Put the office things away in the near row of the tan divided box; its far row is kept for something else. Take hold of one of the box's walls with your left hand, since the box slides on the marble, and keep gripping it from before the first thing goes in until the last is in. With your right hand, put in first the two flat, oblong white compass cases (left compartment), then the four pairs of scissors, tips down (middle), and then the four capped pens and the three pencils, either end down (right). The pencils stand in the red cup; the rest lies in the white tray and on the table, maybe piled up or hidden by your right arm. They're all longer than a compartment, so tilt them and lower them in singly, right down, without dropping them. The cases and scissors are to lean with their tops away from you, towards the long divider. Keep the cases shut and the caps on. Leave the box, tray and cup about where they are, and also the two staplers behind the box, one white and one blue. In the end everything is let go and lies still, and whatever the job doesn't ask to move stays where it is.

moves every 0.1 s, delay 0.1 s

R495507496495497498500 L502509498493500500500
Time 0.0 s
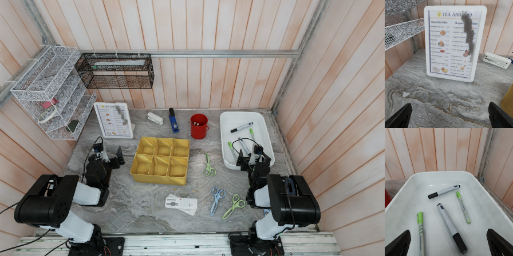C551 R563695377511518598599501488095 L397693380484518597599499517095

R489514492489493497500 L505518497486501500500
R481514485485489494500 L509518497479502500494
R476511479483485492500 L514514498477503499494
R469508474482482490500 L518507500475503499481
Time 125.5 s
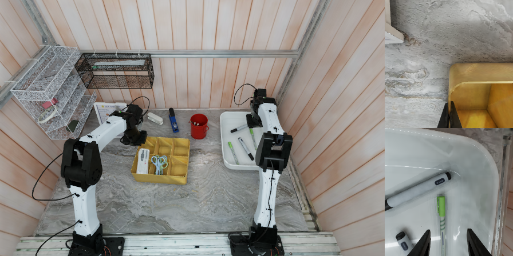C551 R579703421518594529598482499045 L428705394501598518600500493003

R496507492497500506500 L499504494
R496507492497500506500 L499504494
R496508492497500506500 L498504494
R497507492497500505500 L499504494
R498504494497500503500 L498504494
R498501496498500502500 L499504494
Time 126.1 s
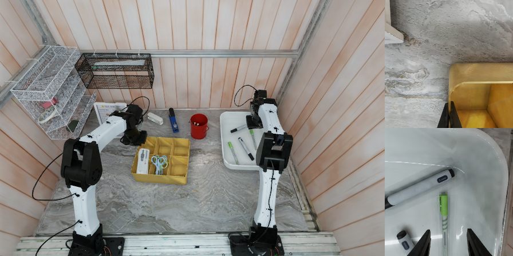C551 R579704420515595527599485499045 L428705394501598518600500493003

R498500496 L499504494
R499500497 L499504494
R499500497 L498504494
R499500498 L499504494
R498500498 L498504494
R498500498 L499504494
R499500498 L499504494
R499500498 L499504494
R499500498 L498504494
R498508503499499503500 L499504494
R497517508498498504500 L499504494
R496527514498498504500 L499504494
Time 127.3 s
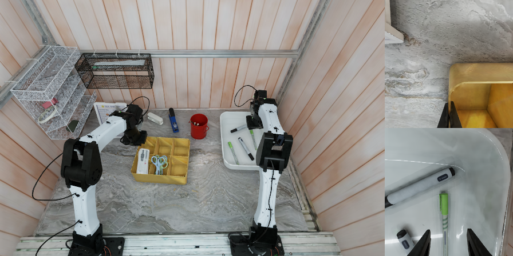C551 R579705420514595527599485499045 L428705394501598518600500493003

R496534516498498503500 L499504494
R497533510497498503500 L499504494
R499527506498498502500 L499504494
R499518504 L498504494
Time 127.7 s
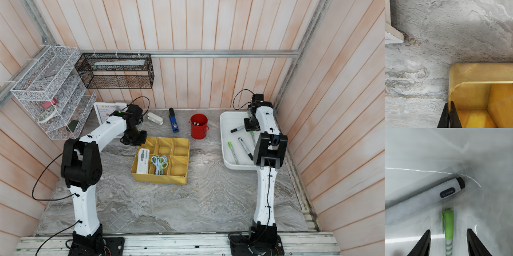C551 R578716423512596524599487501045 L428705394501598518600500493003

R499512503500499502500 L499504494
R499514501 L499504494
R499518499498499502500 L499504494
R498518499498499502460 L498504494
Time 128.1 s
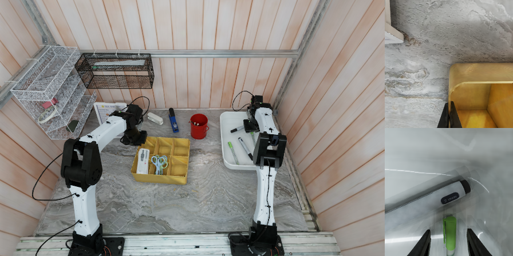C551 R578718424512596524599487501045 L428705394501598518600500493003

R498517498498499502460 L498504494
R498517496497499502475 L499504494
R499516496497500502489 L499504494
R499516496497500501489 L499504494
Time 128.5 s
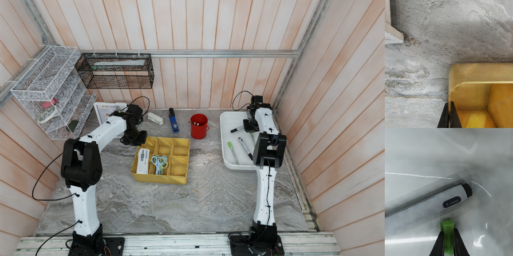C551 R578718425511596525599488502012 L428705394501598518600500493003

R499516496497500501489 L499504494
R500505495 L499504494
R501495494497500500490 L498504494
R497475498503501500490 L498504494
R493456503508501500490 L499504494
R482441496513501501490 L499504494
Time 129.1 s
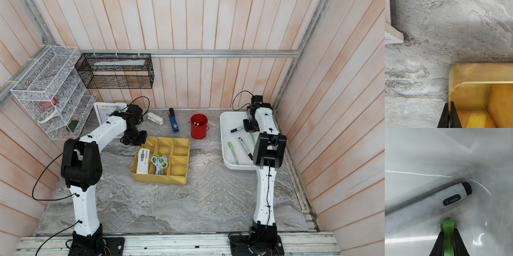C551 R578718424511596524599488502012 L428705394501598518600500493003

R472423490518501501490 L499504494
R473430493517501501490 L498504494
R464430497521500501490 L498504494
R458441492520501501490 L499504494
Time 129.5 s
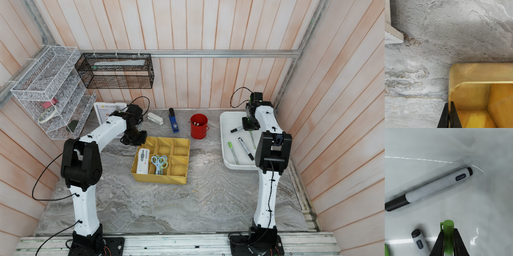C551 R572703419510594533599489501012 L428705394501598518600500493003

R457457480515502501490 L499504494
R458457483516502501490 L499504494
R462455490518503501490 L498504494
R477462495515504501490 L498504494
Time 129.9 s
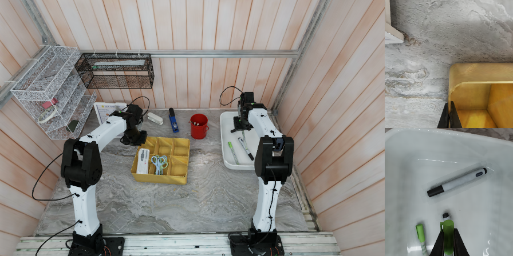C551 R557694412509590542599489502012 L428705394501598518600500493003

R477465494515504501490 L499504494
R475467491515504500490 L499504494
R468466485515504500490 L499504494
R473466491513503501490 L499504494
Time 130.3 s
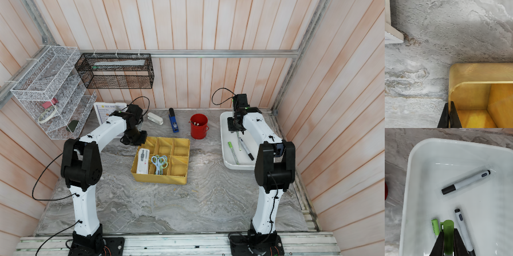C551 R549690408510586550599488500012 L428705394501598518600500493003

R473464492515504502490 L499504494
R474466490515505502490 L499504494
R470468484515506501490 L498504494
R474470489514504502490 L498504494
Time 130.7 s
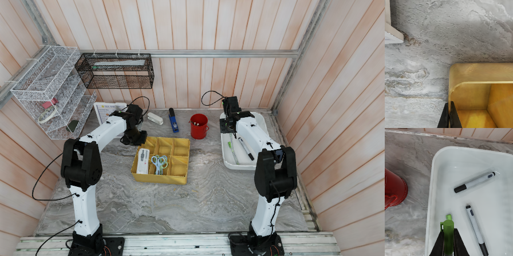C551 R539685404511582556599487499012 L428705394501598518600500493003

R474469489515505503490 L499504494
R476469488516506503490 L499504494
R471469484517506502490 L499504494
R475470488515505503490 L498504494
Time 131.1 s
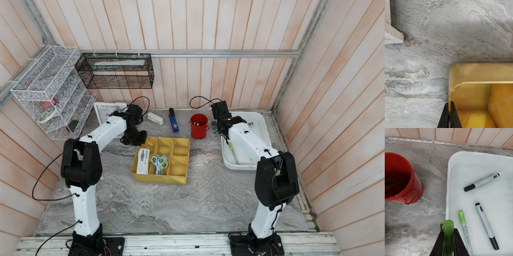C551 R529681399511577563599487498012 L428705394501598518600500493003

R475470488515505504490 L499504494
R476471488516507504490 L499504494
R471472483517507504490 L499504494
R475473486515505504490 L499504494
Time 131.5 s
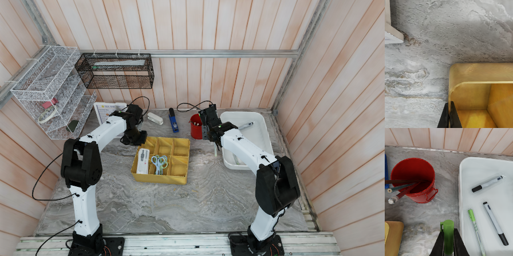C551 R518678395511571570599488496012 L428705394501598518600500493003

R477473486516505505490 L499504494
R479473486517507505490 L498504494
R474473481518507505490 L499504494
R476474485516506506490 L498504494
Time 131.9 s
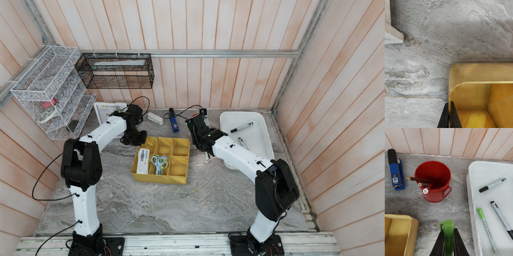C551 R508676389511564576599488495012 L428705394501598518600500493003

R477475484515505506490 L499504494
R478476485515506507490 L499504494
R474478481515505506490 L499504494
R477481483513503506490 L498504494
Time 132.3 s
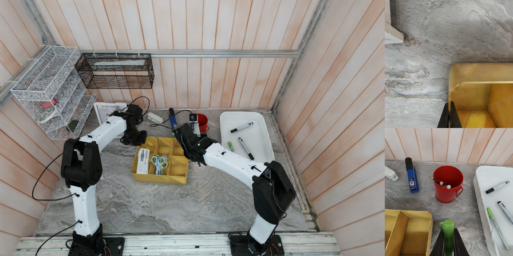C551 R498673384510556582599491494012 L428705394501598518600500493003

R481484486511504505490 L498504494
R487487491510505505490 L499504494
R487488491509504505490 L499504494
R485491492508503504490 L499504494
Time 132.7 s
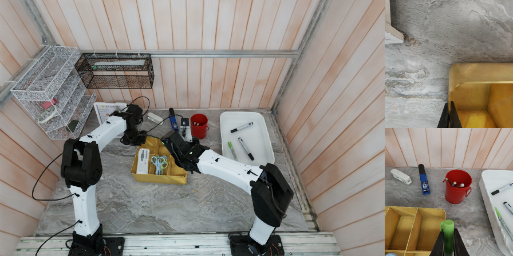C551 R490670378508549587600494495012 L428705394501598518600500493003

R488493494507503503490 L499504494
R493494497506504503490 L499504494
R494492498506503503490 L499504494
R494491497506503504490 L498504494
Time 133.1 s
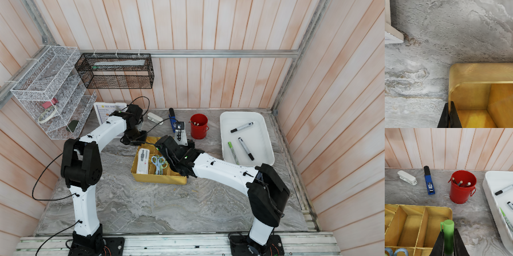C551 R486671376507547588600494495012 L428705394501598518600500493003

R493491497506503504490 L498504494
R492492496505503503490 L499504494
R492493496505503503490 L499504494
R494492498505503503490 L499504494
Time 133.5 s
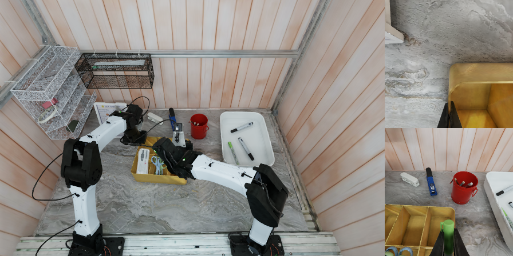C551 R484670375507545589600495495012 L428705394501598518600500493003

R496490499505503503490 L499504494
R498489501505503504490 L498504494
R499489501504503504490 L498504494
R498489501504502504490 L499504494
